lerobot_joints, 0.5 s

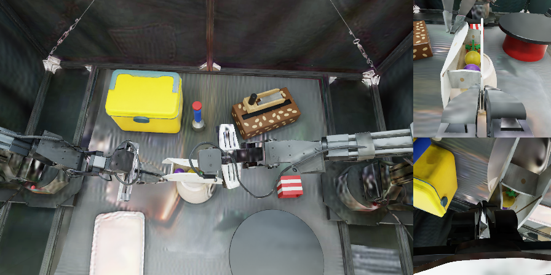R joints 0 -3 27 -21 22 -1, 36 -1 175, 13 70 -71, -93 -15 -33, 0. L joints -4 -15 67 -7 -28 3, -17 103 136, -2 -91 -40, -100 1 4, 3. Camera -189 -24 871, 37 2 -93, 6 -100 0
{"right_j1.pos": -0.5, "right_j2.pos": -3.2, "right_j3.pos": 26.6, "right_j4.pos": -21.5, "right_j5.pos": 21.5, "right_j6.pos": -0.9, "right_grip.pos": 0, "left_j1.pos": -3.9, "left_j2.pos": -15.1, "left_j3.pos": 66.5, "left_j4.pos": -7.2, "left_j5.pos": -28.1, "left_j6.pos": 3.1, "left_grip.pos": 4}

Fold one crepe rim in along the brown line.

{"right_j1.pos": -6.7, "right_j2.pos": 6.4, "right_j3.pos": 2.3, "right_j4.pos": 2.6, "right_j5.pos": 55.5, "right_j6.pos": -16.6, "right_grip.pos": 0, "left_j1.pos": -4.4, "left_j2.pos": -15.1, "left_j3.pos": 66.6, "left_j4.pos": -6.8, "left_j5.pos": -28.2, "left_j6.pos": 3.0, "left_grip.pos": 0}
